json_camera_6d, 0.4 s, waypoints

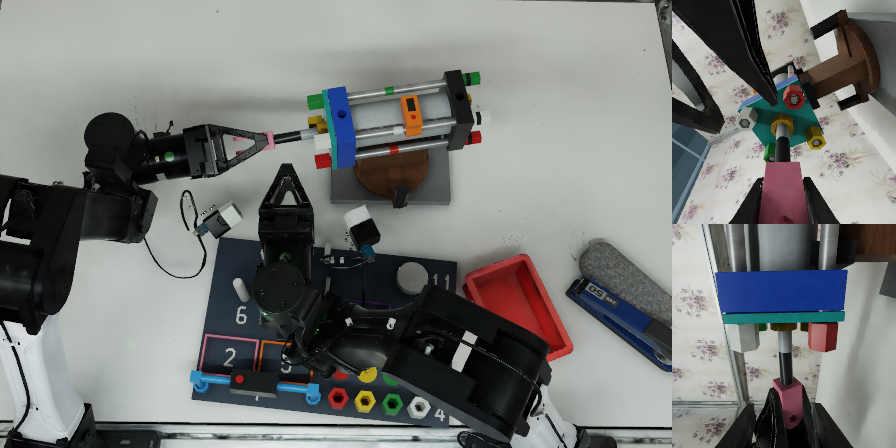R -61 -56 911, 0 -94 34, -2 34 94, 38. L -103 -108 934, 98 -17 4, -6 -12 99, 24. Camera 990, 1 -34 -94
{"right": {"position": [-0.061, -0.056, 0.911], "rotation": [1.000, 0.003, 0.016, -0.016, 0.344, 0.939], "gripper": 0.038}, "left": {"position": [-0.103, -0.108, 0.934], "rotation": [0.166, 0.978, 0.124, -0.056, -0.116, 0.992], "gripper": 0.024}}

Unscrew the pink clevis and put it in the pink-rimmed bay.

{"right": {"position": [-0.061, -0.056, 0.910], "rotation": [1.000, 0.003, 0.016, -0.016, 0.344, 0.939], "gripper": 0.037}, "left": {"position": [-0.104, -0.109, 0.932], "rotation": [0.166, 0.978, 0.123, -0.055, -0.115, 0.992], "gripper": 0.000}}
